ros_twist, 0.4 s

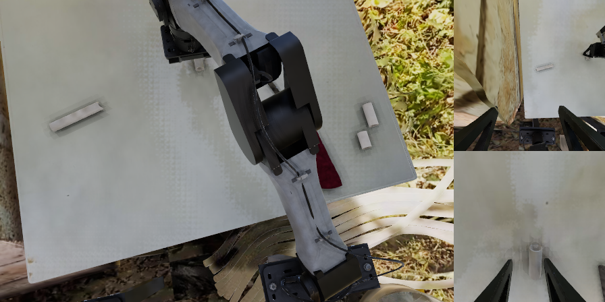R 495 -78 26, 20 -1 -98, -3 -100 0, 48. L 273 279 322, 50 2 -87, 3 -100 -1, 92. Camera 84 -84 669, 27 -4 -96, -19 -98 -2

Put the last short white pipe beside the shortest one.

right_twist: {linear: {x: 0.001, y: 0.000, z: 0.000}, angular: {x: 0.00, y: 0.00, z: 0.00}}
right_gripper: {position: 0.048}
left_twist: {linear: {x: 0.000, y: 0.000, z: 0.000}, angular: {x: 0.00, y: 0.00, z: 0.00}}
left_gripper: {position: 0.092}
